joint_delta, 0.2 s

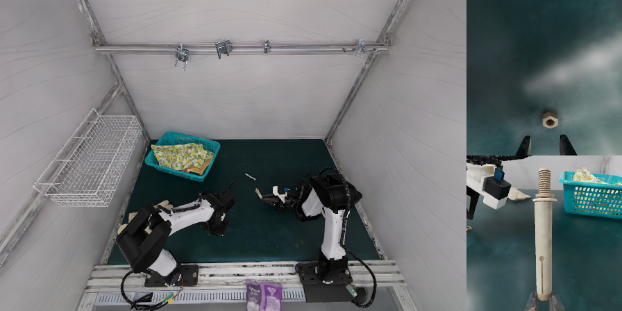R joints 9 123 30 76 -71 -19, 304 -89 58, 16 98 -10, 99 -15 6, 10. L joints -46 87 47 -51 0 -20, 163 136 30, -1 1 -100, -43 -90 -1, 23. Camera -126 68 882, 65 -2 -76, -2 -100 1

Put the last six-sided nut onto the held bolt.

R500500500500500500490 L497520489535500496501
